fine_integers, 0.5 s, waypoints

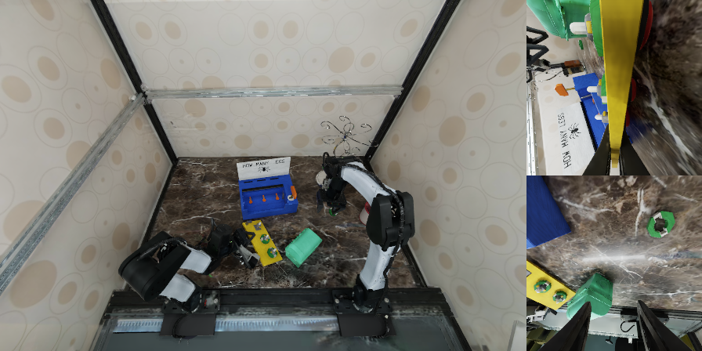R 311 -216 129, -17 13 -98, -10 -99 -11, 59. L 237 94 52, 54 -68 -49, -22 45 -86, 8. Camera -135 40 883, 65 1 -76, 0 -100 -1
31107,-21601,12893,-30044,1331,2732,5912,23715,9364,5182,-6754,23297,-13064,775

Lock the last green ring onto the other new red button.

34931,-27269,8322,-30666,-5390,686,6000,23697,9382,5155,-6742,23305,-13049,0
